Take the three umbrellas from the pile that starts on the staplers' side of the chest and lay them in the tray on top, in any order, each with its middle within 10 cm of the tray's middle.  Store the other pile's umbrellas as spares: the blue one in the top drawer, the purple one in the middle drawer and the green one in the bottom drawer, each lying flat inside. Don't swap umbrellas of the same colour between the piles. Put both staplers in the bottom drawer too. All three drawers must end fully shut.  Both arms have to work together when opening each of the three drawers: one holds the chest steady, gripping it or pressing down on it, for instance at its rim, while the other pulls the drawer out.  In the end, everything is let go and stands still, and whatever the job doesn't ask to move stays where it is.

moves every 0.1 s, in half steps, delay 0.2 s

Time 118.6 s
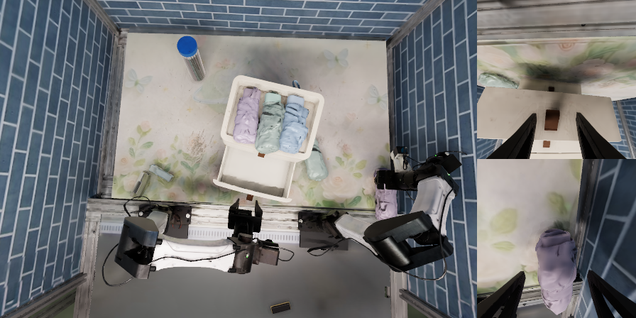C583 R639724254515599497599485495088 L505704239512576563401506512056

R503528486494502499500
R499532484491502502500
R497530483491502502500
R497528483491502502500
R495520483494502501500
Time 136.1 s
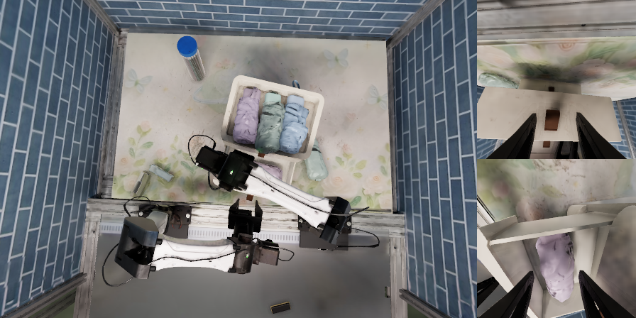C583 R500696263509599514536484592063 L505704239512576563401506512056

R479390492534530535500
R480378496533530539500
R497370516532534543495
R506364530530534543495
R522366541529534540495
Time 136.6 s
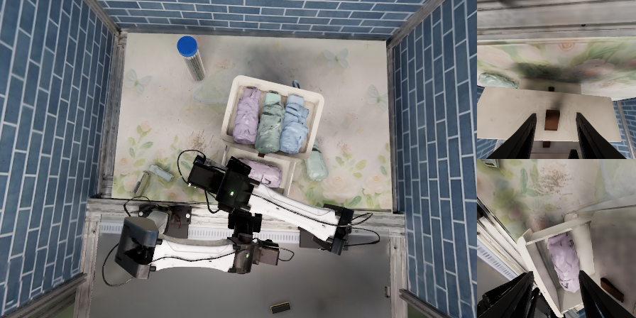C583 R494685260498597526555479581061 L505704239512576563401506512056

R533370549527532538500
R537388548524528531500
R547392550523528529500
R551394551523526529500
R553396551523526527500
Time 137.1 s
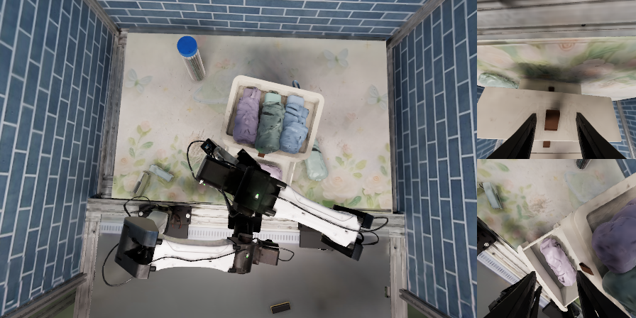C583 R498670267489593535572483567057 L505704239512576563401506512056

R565396554523530527494
R569400551523530527494
R572406547522530525500
R578414548522532523500
R580420549520534520500
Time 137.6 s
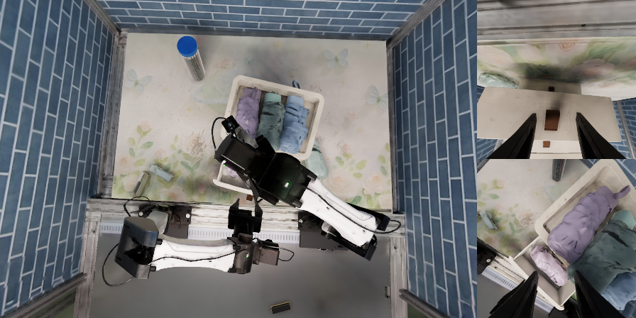C583 R508661277488590542585488551051 L505704239512576563401506512056

R575430544521532518500
R579438544519532518495
R581444543517534518495
R574450539515530515500
R569458540513532515500
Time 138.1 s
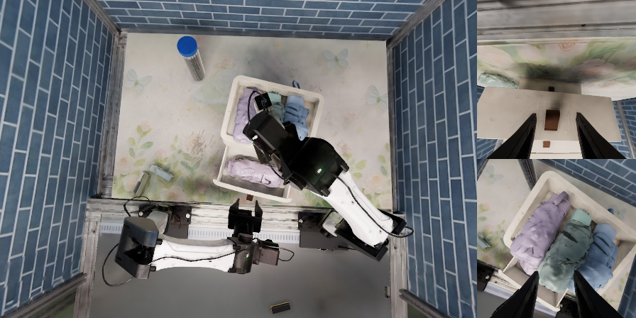C583 R522656287492589546595493530047 L505704239512576563401506512056

R567468540509532514500
R562470535509528514500
R564478537508530512500
R564484539506530511500
R556482536508528512500
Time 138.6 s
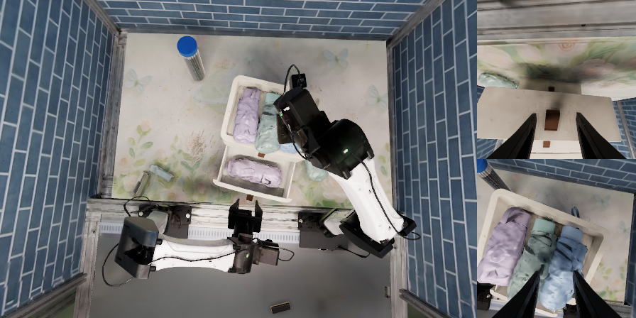C583 R536657296499589545600497508047 L505704239512576563401506512056

R560490538506528511500
R551498539504526509500
R549500540506524509500
R532494533509516506500
R524494525509512504500
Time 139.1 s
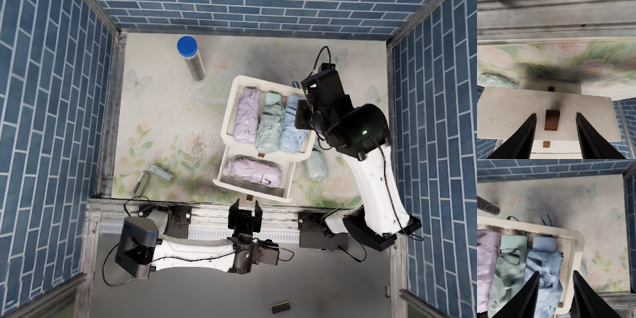C583 R549659302504591541599502487047 L505704239512576563401506512056

R518492522509508504500
R520494520509508504500
R521492518510508502500
R517486518512506502500
R513482517512506500500
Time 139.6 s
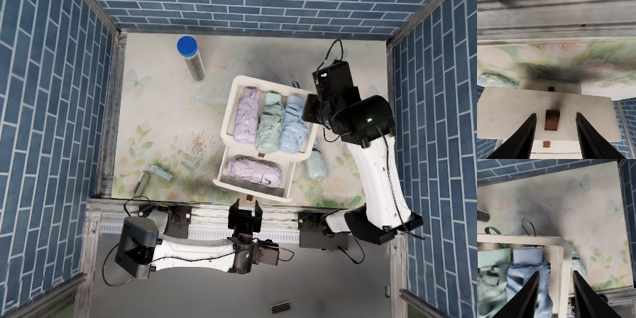C583 R554664304506593537598502479047 L505704239512576563401506512056

R509478514514504501500
R508482512512502500500
R510486510510502500500
R513484509510502500500
R509480508513500498500
